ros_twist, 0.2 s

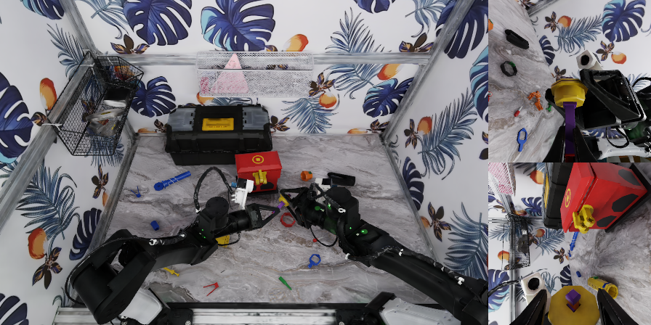R 293 -64 216, 65 67 -35, -17 -32 -93, 52. L 254 -27 208, 33 -94 -9, -35 -21 91, 9. Camera -122 54 900, 63 1 -78, 1 -100 0

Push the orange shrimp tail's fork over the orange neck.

right_twist: {linear: {x: -0.129, y: -0.128, z: -0.054}, angular: {x: -0.32, y: 0.50, z: -0.03}}
right_gripper: {position: 0.052}
left_twist: {linear: {x: -0.002, y: -0.003, z: 0.000}, angular: {x: 0.00, y: 0.00, z: -0.01}}
left_gripper: {position: 0.000}
